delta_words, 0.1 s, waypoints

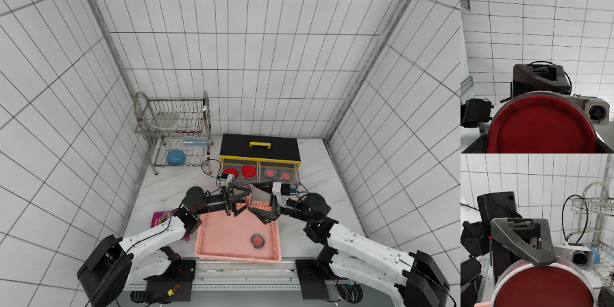R 84 582 297, -96 -14 26, 26 0 97, 92. L 68 596 302, 99 -10 14, -11 -99 6, 81. Camera 886, 0 77 64, 100 0 0

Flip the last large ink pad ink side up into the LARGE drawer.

R right 14 down 41 near 12 tipnear 7 tipright 11 open 1 L left 20 down 6 away 20 tipaway 10 ccw 4 tipleft 7 close 11
